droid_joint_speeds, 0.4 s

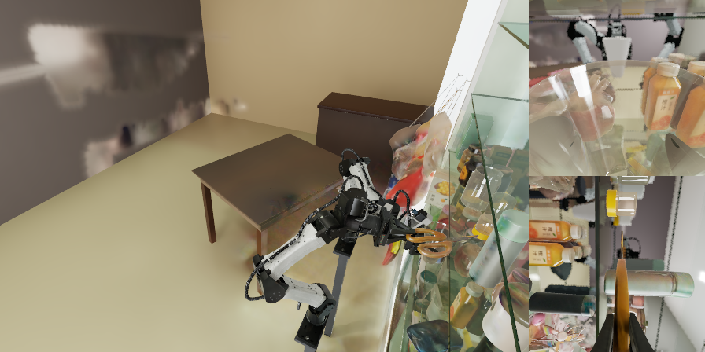R joints 48 40 72 -37 34 -89, 206 -142 566, 97 24 -7, 6 4 100, 13. L joints -53 65 40 20 -52 -4, 307 45 405, 100 -1 -6, -1 -100 0, 79. Camera 129 -884 1160, -39 74 -54, 89 46 0

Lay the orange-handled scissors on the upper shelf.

[0.02, 0.32, -0.05, 0.37, 0.18, 0.00, 1.00, 0.22, 0.51, 0.21, 0.31, 0.19, 0.02, 0.27]
